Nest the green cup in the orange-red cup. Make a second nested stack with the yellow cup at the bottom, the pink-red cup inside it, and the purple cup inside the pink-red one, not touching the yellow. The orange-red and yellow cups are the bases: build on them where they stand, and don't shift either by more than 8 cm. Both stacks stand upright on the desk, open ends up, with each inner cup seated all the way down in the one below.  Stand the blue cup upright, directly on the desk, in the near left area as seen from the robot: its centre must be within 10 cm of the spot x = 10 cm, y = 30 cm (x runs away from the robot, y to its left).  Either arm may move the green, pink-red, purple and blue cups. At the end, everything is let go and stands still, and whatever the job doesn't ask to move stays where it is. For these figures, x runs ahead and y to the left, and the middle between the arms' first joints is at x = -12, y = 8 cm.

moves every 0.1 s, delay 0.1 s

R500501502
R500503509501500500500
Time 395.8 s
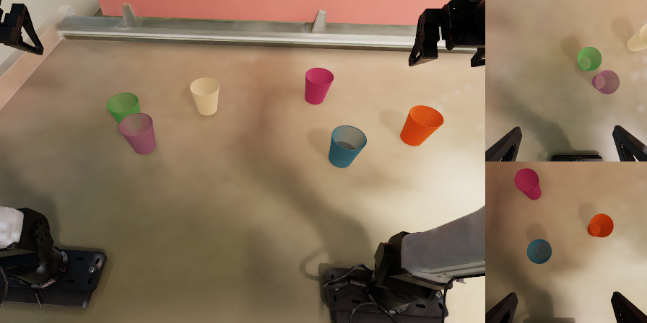C552 R577562354504588546600499495095 L399563363502590544600500495095

R499507518502499500500
R498513529504499499500
R496519539505498499500
R493521549507498499500
R492522556510498499500
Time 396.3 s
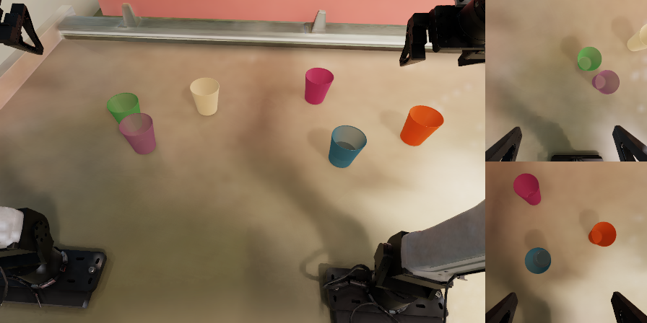C552 R577568364503587549600498497095 L399563363502590544600500495095

R489524561512499499500
R485526562514499500500
R482526563515498500500
R479527562516498501500
R475526560517498501500
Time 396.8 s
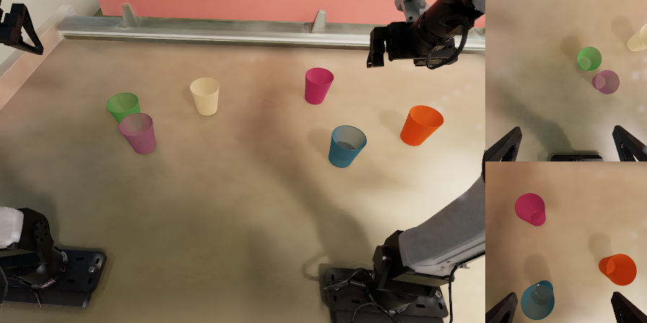C552 R571583384501582557600497502095 L399563363502590544600500495095

R472526556517499502500
R471524551517499502500
R471522545517499503500
R472519539517499503500
R473516533516499503500
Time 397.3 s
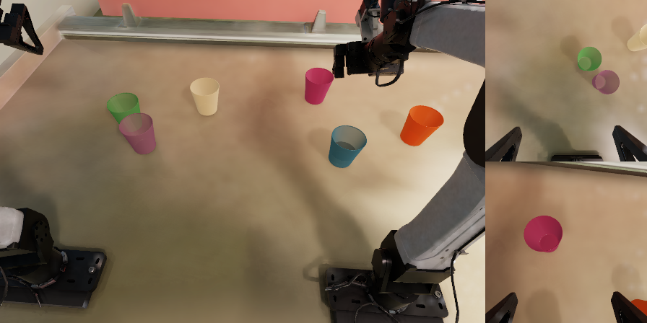C552 R560598400497574567600498506095 L399563363502590544600500495095

R475512528515499503500
R479508523513500503500
R483504518511500503500
R489501514508501503500
R493498510506501502500
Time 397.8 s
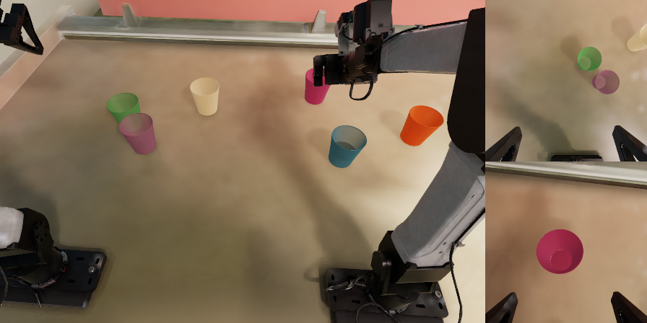C552 R553604406494567574600499509095 L399563363502590544600500495095

R496498507504501502500
R497500504
R497502502
R497503501
R497503501
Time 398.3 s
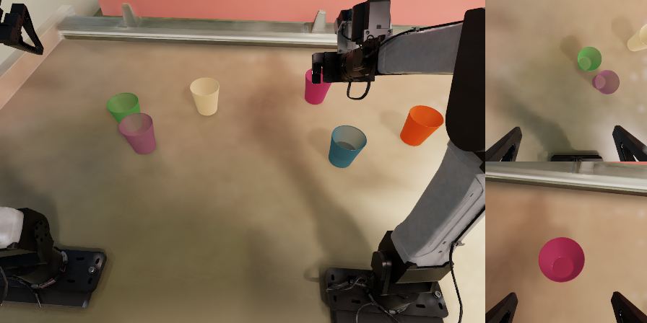C552 R553602408494563577600500508095 L399563363502590544600500495095

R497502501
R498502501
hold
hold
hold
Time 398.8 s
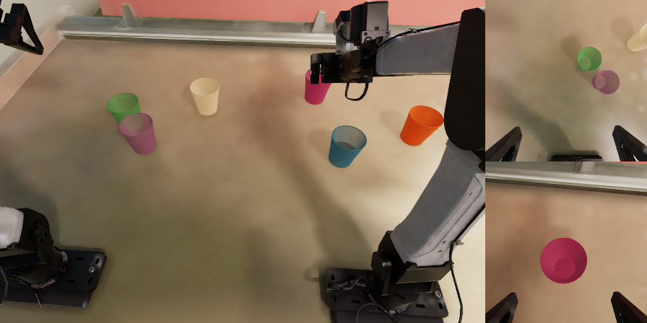C552 R552603409493563577600501508095 L399563363502590544600500495095

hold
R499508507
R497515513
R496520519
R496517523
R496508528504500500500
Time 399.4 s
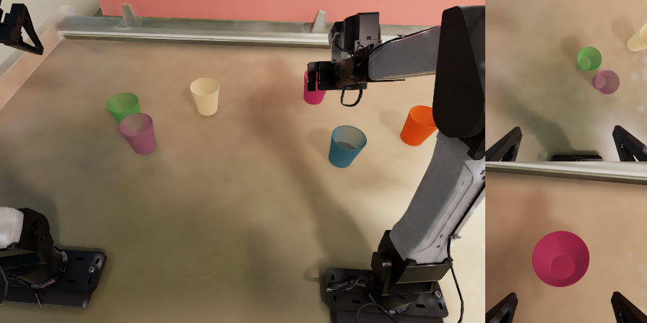C552 R551612410494566574600501508095 L399563363502590544600500495095

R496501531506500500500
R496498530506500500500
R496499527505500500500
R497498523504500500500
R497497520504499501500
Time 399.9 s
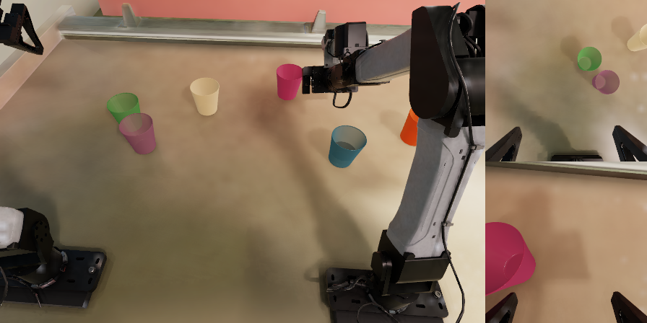C552 R551619419494566575600501507095 L399563363502590544600500495095

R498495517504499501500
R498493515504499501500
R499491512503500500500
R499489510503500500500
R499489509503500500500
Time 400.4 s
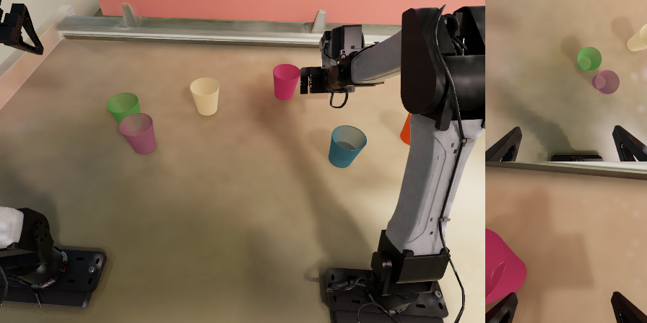C552 R550621422494565576600500507095 L399563363502590544600500495095

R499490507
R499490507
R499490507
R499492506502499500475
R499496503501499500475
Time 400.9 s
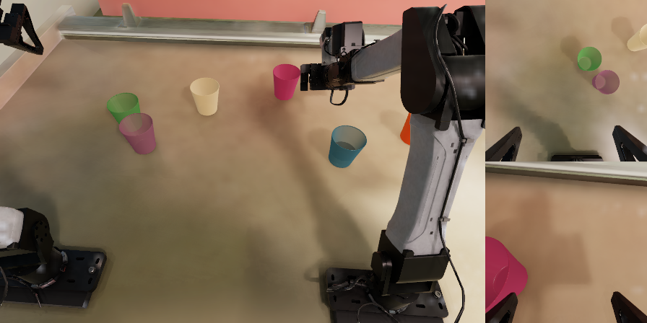C552 R550619424494563577600500507084 L399563363502590544600500495095

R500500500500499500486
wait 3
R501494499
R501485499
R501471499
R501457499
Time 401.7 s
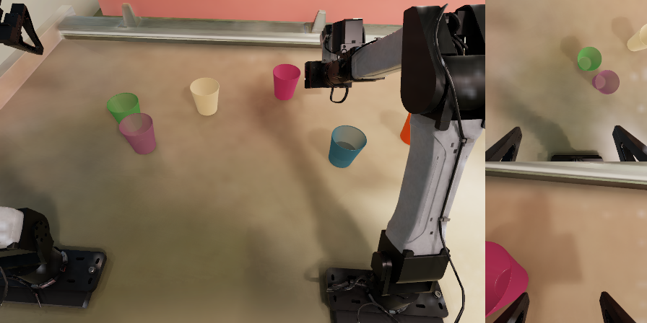C552 R550618424494564577600500507072 L399563363502590544600500495095

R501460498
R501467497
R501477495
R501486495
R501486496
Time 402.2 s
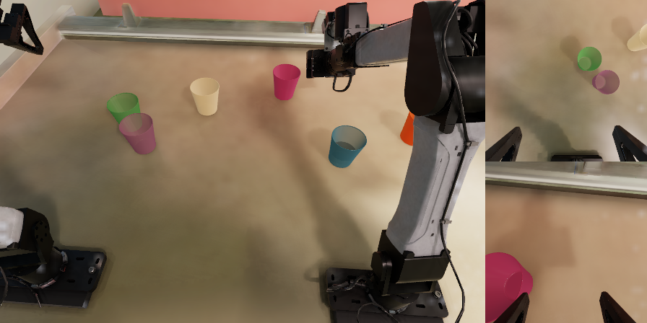C552 R550611425494565576600500507072 L399563363502590544600500495095

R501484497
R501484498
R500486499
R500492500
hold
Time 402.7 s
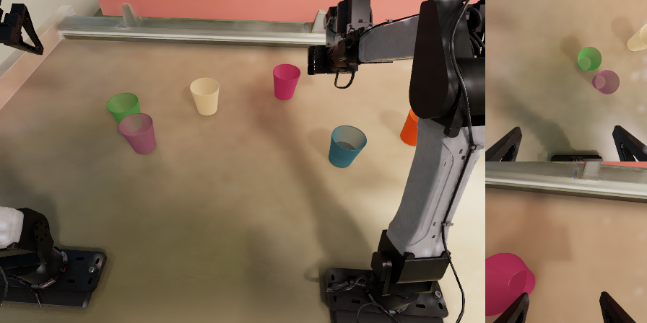C552 R550607424494563577600500508072 L399563363502590544600500495095

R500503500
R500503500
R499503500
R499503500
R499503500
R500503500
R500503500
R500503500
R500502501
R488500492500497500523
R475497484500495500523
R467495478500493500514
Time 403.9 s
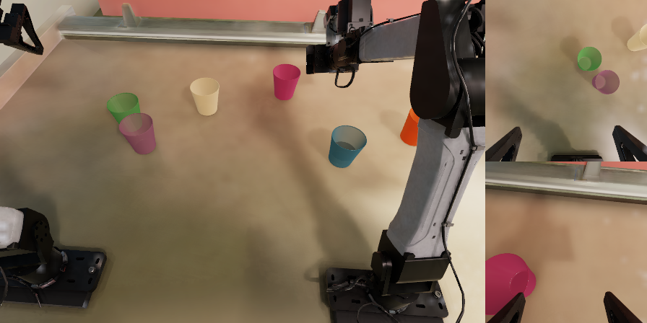C552 R549608423493564577600500509092 L399563363502590544600500495095

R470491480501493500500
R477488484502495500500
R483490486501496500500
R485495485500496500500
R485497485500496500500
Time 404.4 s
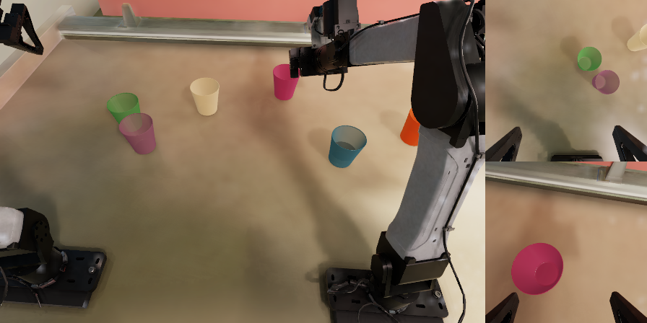C552 R538605418486563577599500517092 L399563363502590544600500495095

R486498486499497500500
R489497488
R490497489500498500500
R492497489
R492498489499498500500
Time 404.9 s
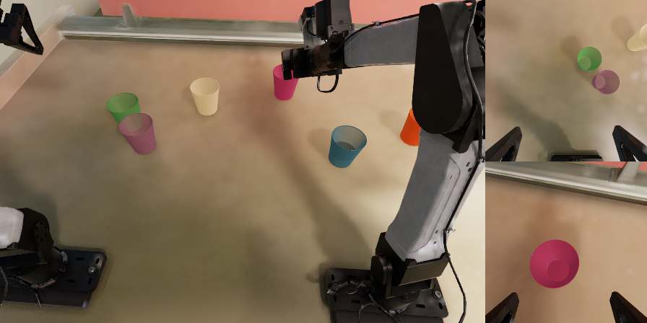C552 R534604415484563576598500521092 L399563363502590544600500495095

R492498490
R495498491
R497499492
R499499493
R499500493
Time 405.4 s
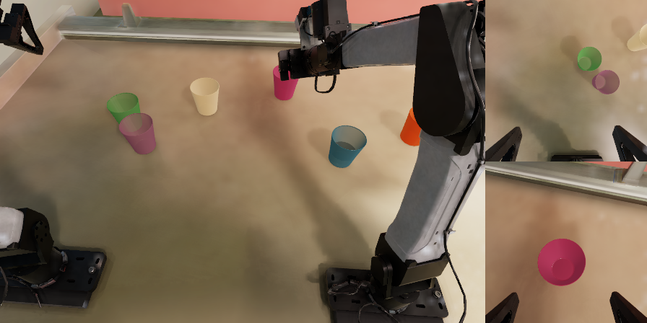C552 R532604414482563576597500522092 L399563363502590544600500495095

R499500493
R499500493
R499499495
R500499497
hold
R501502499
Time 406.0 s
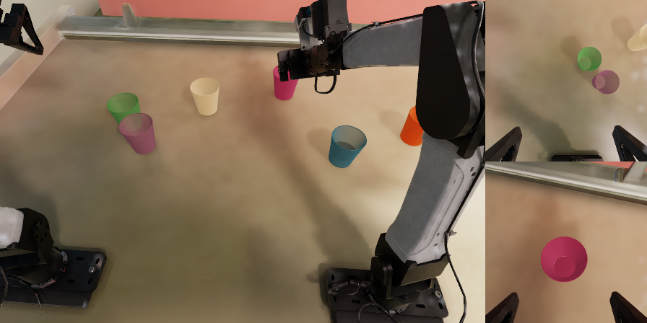C552 R531603413482563575597500523092 L399563363502590544600500495095

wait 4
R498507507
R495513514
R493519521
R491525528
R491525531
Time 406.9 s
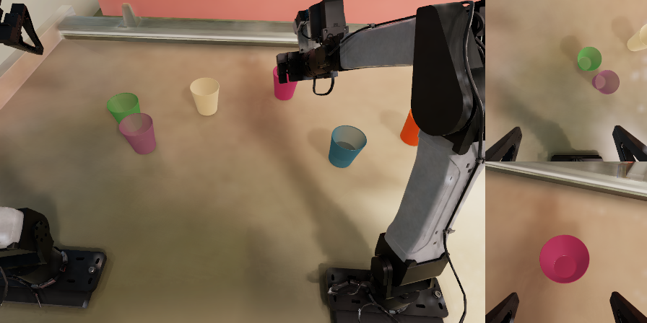C552 R530608415482565574597501523092 L399563363502590544600500495095

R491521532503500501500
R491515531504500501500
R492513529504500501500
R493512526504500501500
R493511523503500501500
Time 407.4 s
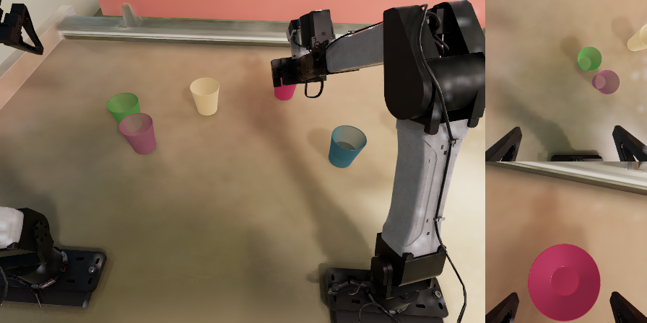C552 R528615423482565574597501523092 L399563363502590544600500495095

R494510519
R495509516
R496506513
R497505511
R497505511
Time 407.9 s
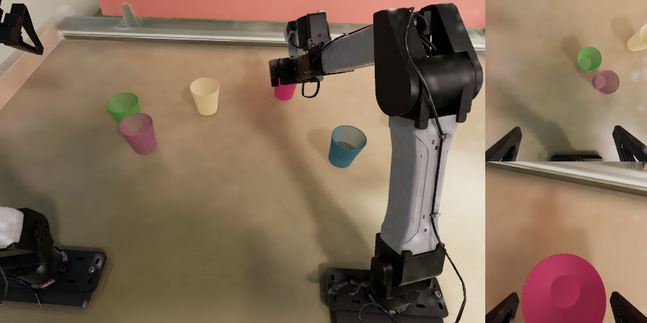C552 R528617426482564574597501523092 L399563363502590544600500495095

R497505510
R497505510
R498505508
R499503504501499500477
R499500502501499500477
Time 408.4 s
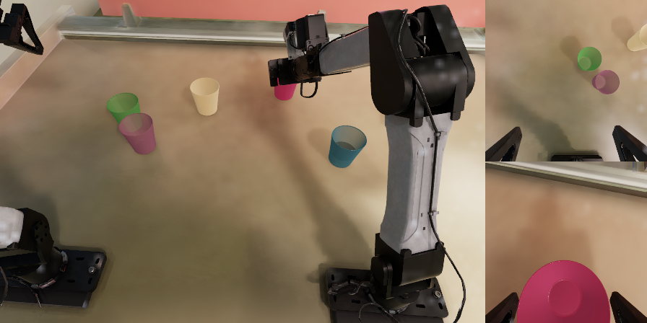C552 R527619428482564575597501523088 L399563363502590544600500495095

R500498501501500500486
R500499501501500499492
R501499501501500499492
R500499500500500499493
R500480500
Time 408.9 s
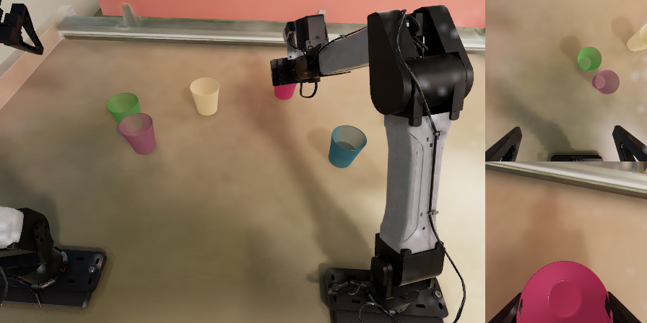C552 R527618428482563575597501523078 L399563363502590544600500495095

R500461499
R498445496500499500490
R496435491
R486440480500496500490
R477449472500493500490
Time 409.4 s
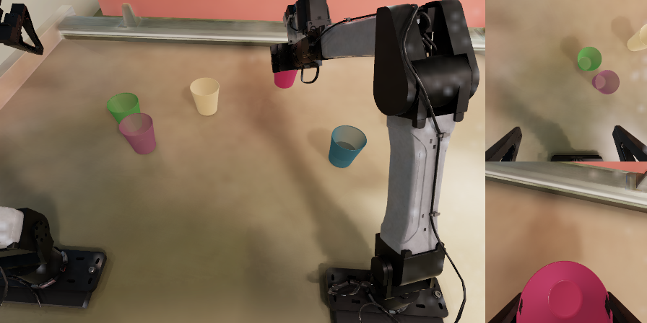C552 R525604430481562576597501524078 L399563363502590544600500495095

R475466469498493499490
R473477468497492499490
R474481468498492498490
R477479470499493499490
R476475468500492499490
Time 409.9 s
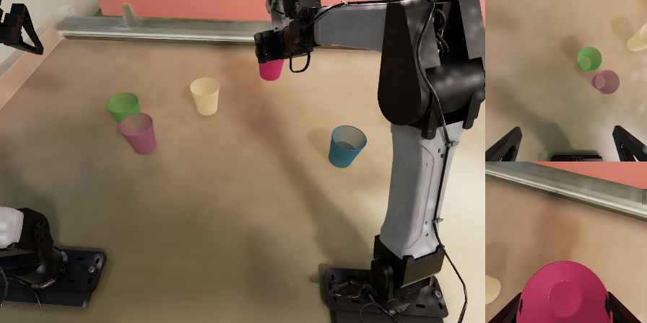C552 R512596421473563573594501534078 L399563363502590544600500495095

R475475466500492499490
R478480468499493499490
R476482467499492499490
R476483466499492499490
R479483468499493499490
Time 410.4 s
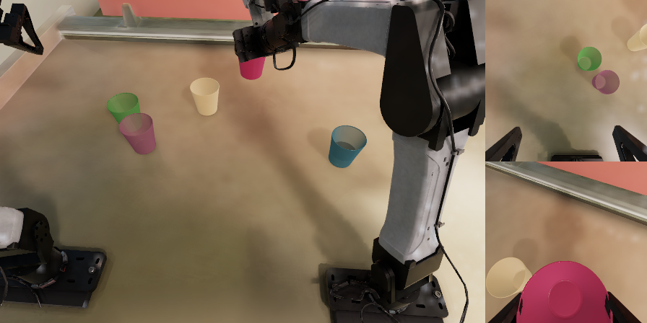C552 R500590413466562570590501543078 L399563363502590544600500495095

R477480467499492499490
R478479468499493499490
R480478471500493499490
R488477479501495500490
R492475482502496501490
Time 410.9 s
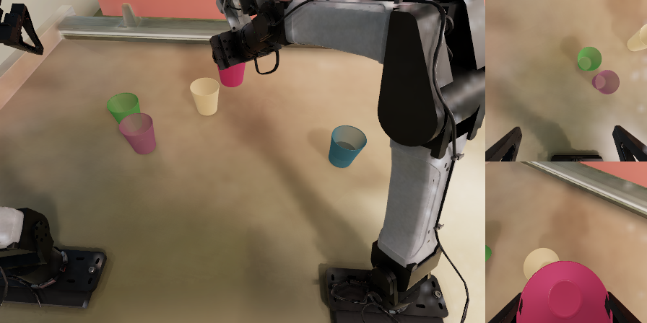C552 R488589404459564565585501552078 L399563363502590544600500495095

R494474484502497501490
R493474484502497501490
R492475484502497501490
R495477486502497501490
R498478487
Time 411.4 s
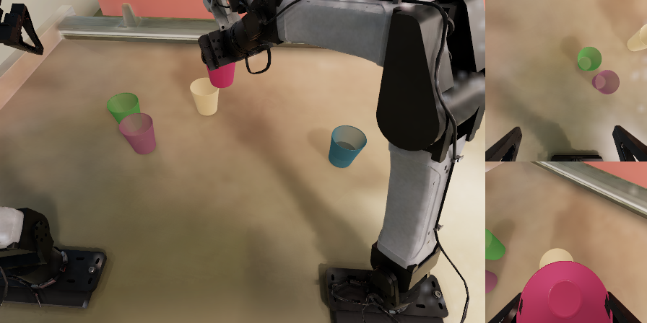C552 R482586400456564563582501557078 L399563363502590544600500495095

R499478488
R498477488501498501490
R498477488
R500477490
R503481492
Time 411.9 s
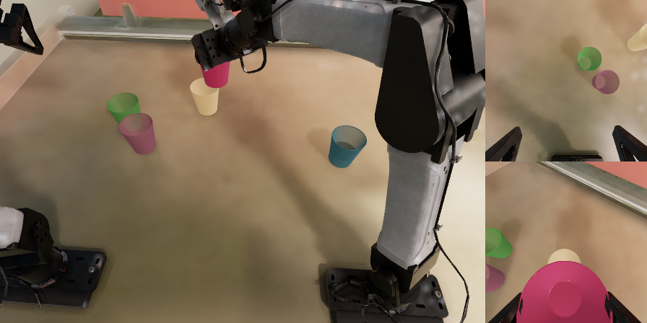C552 R479584398455564562581501559078 L399563363502590544600500495095

R505484493
R505484494
R505483494
R505483494
R504484495
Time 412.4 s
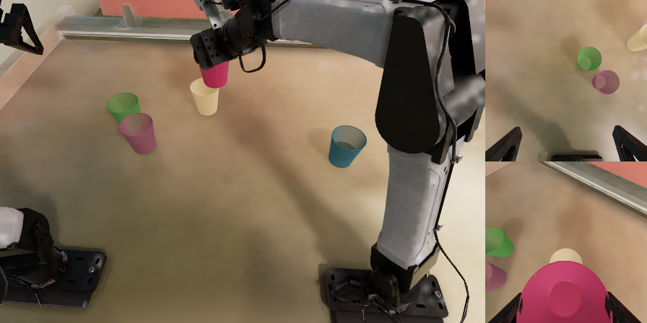C552 R479584397455565561581501559078 L399563363502590544600500495095

R503487497
R502494498
R501501499
R500505500
R500505500
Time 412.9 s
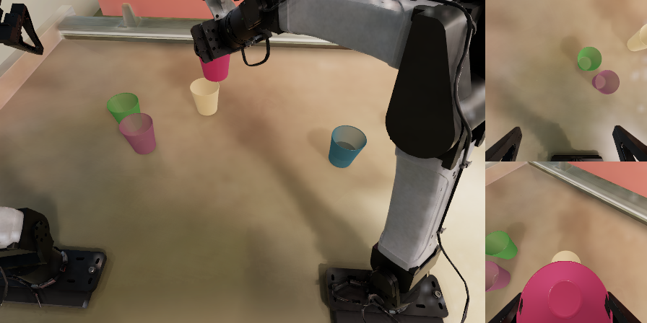C552 R480579396454563563581501559078 L399563363502590544600500495095

R500504501
R500504501
R500504501
R500504501
R500504501
R500504501
R500504501
R492507510
R485511519
R479516528
R477521530
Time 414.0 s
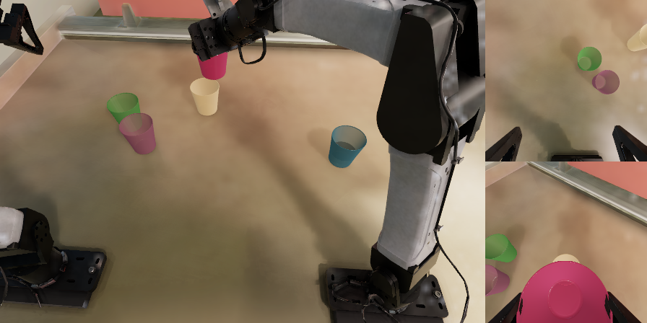C552 R477580401453562563581501559078 L399563363502590544600500495095

R479524529
R480523527
R485525521
R490527515
R495533508
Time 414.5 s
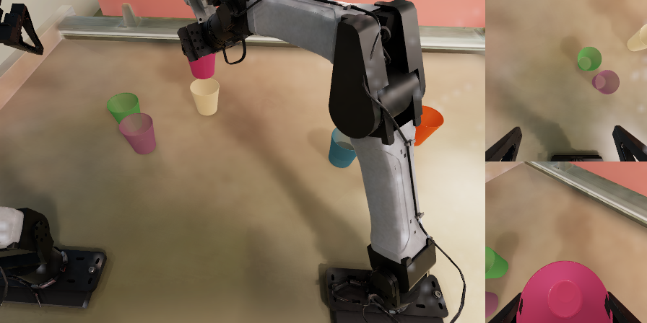C552 R470589410454564562581501559078 L399563363502590544600500495095

R497535506
R499542504
R500546503
R499541504
R498537505
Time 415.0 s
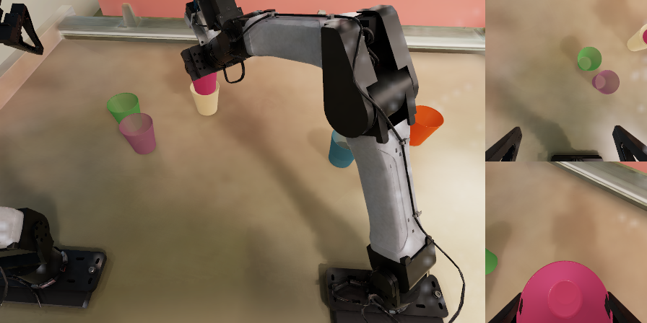C552 R470601410455565561581501559078 L399563363502590544600500495095

R498532505
R499529504
R499524503
R499521503
R500517503
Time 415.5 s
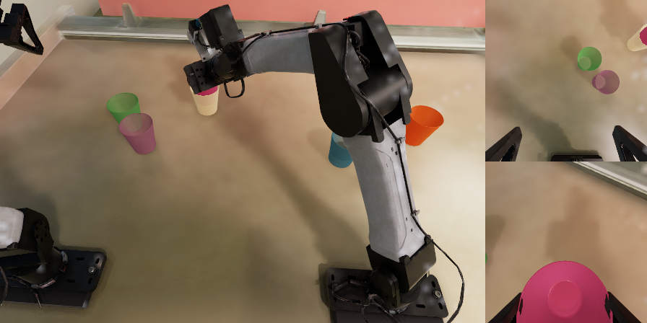C552 R470609410454563562581501559078 L399563363502590544600500495095

R500515502
R501515501
R502515501
R502516500
R502516500
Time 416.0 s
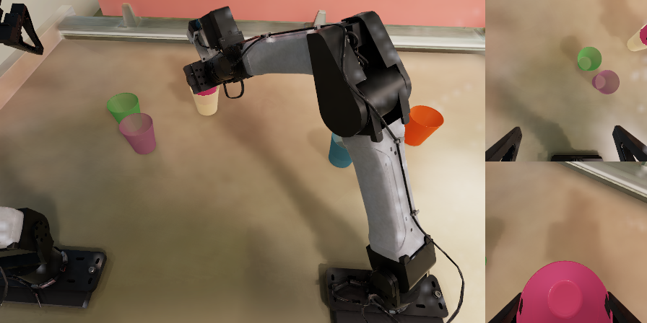C552 R469609411453562563581501559078 L399563363502590544600500495095

R502515500499500498517
R501510500499500498517
R500503500500500499513
hold
hold
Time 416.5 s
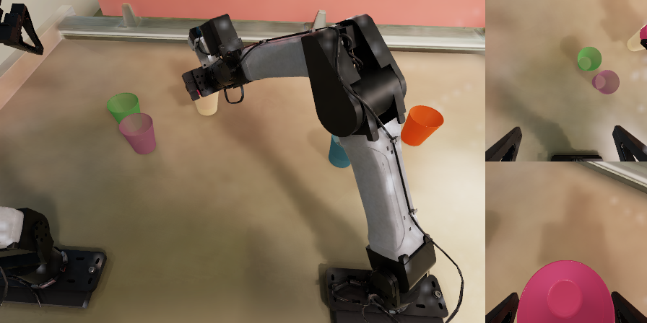C552 R470613410454564562581501559092 L399563363502590544600500495095

hold
R501478500
R501458500
R501438500
R500422500
R498421488501498501500
R497425477501496500500
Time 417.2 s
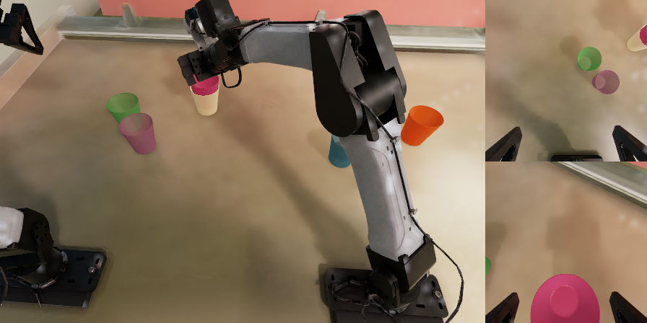C552 R468601412455564562581501558092 L399563363502590544600500495095

R493450463500494499500
R486473454500492499500
R484490453499491499500
R484502455499491499500
R484501460501491501500
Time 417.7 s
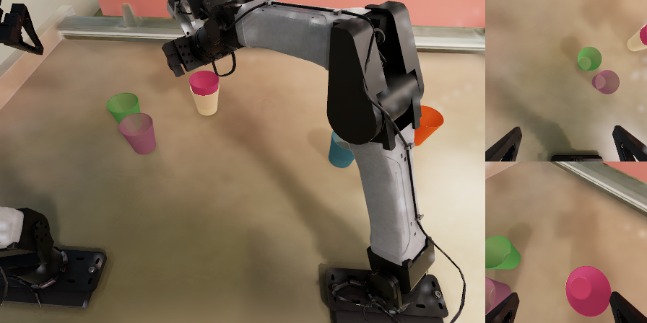C552 R463593399451566557576501565092 L399563363502590544600500495095

R485495464503492503500
R481488464505491504500
R478484464506491505500
R479483466506491506500
R479487464505491505500
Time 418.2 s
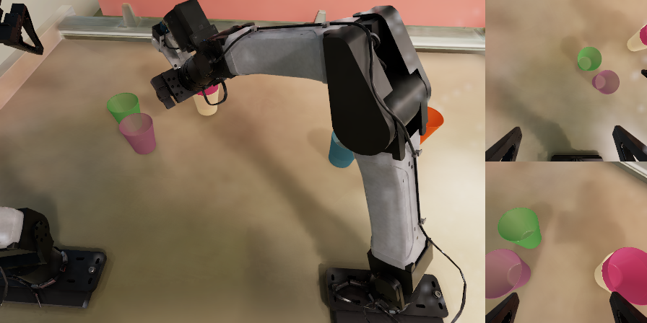C552 R456602385447568550569500572092 L399563363502590544600500495095

R481488466504492505500
R482488468504492505500
R486483476504494505500
R488481480504495505500
R490480483504496505500
